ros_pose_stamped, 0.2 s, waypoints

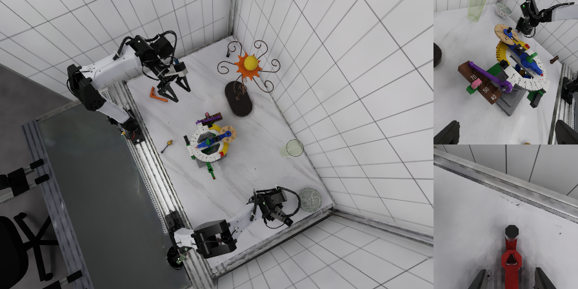R 477 -444 23, 30 -64 -70, -91 -41 -1, 45. L 318 232 245, 28 -86 -42, -74 -48 47, 90. Camera 297 -149 976, 8 16 -98, 89 -45 0
right_pose: {position: {x: 0.4769, y: -0.4438, z: 0.0230}, orientation: {x: 0.775, y: -0.501, z: 0.326, w: 0.204}}
right_gripper: {position: 0.0453}
left_pose: {position: {x: 0.3180, y: 0.2325, z: 0.2449}, orientation: {x: 0.791, y: -0.291, z: 0.335, w: 0.422}}
left_gripper: {position: 0.0902}

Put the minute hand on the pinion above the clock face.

right_pose: {position: {x: 0.4808, y: -0.4515, z: 0.0188}, orientation: {x: 0.773, y: -0.504, z: 0.328, w: 0.202}}
right_gripper: {position: 0.0456}
left_pose: {position: {x: 0.3178, y: 0.2322, z: 0.2451}, orientation: {x: 0.790, y: -0.291, z: 0.332, w: 0.425}}
left_gripper: {position: 0.0898}
